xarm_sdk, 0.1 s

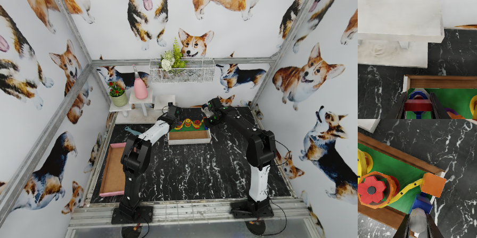R 475 -134 138, 41 19 -89, 44 -90 2, 22. L 521 101 141, 73 0 -68, 2 -100 2, 30. Camera -121 78 895, 65 -3 -76, -4 -100 0
right.set_servo_cartesian([475.4, -133.5, 137.6, 179.0, -27.0, 26.3])
right.set_gripper_position(201)
left.set_servo_cartesian([520.5, 100.9, 140.7, 178.1, -46.8, 2.4])
left.set_gripper_position(276)

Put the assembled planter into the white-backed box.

right.set_servo_cartesian([485.9, -129.2, 120.7, 180.2, -27.9, 25.7])
right.set_gripper_position(0)
left.set_servo_cartesian([539.1, 96.3, 133.9, 176.2, -49.2, 4.2])
left.set_gripper_position(0)
